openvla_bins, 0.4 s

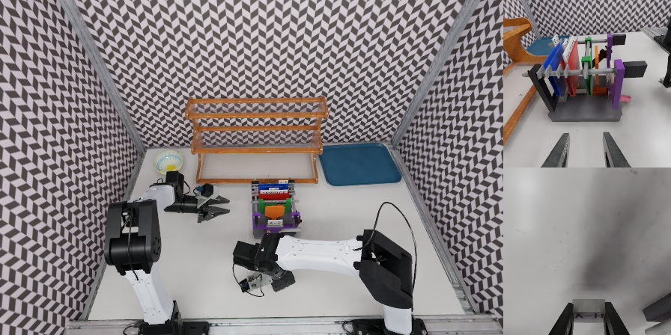R 91 327 808, 22 48 85, -38 -76 53, 29. L -86 129 872, 96 9 25, 7 82 -57, 33. Camera 875, -2 -63 -77

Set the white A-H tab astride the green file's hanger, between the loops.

126 115 121 160 122 175 0 128 128 128 128 128 128 91
